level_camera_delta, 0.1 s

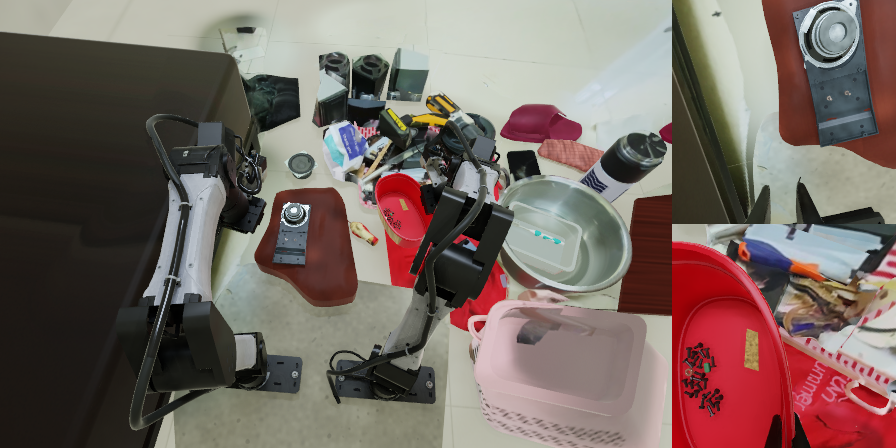R 224 778 490, -22 90 37, 94 10 31, 3. L -175 660 363, 7 98 18, 94 -1 -33, 14. Camera 917, 0 88 48, 100 0 0

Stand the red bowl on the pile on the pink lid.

R510499497497554506497 L500500500500500500499
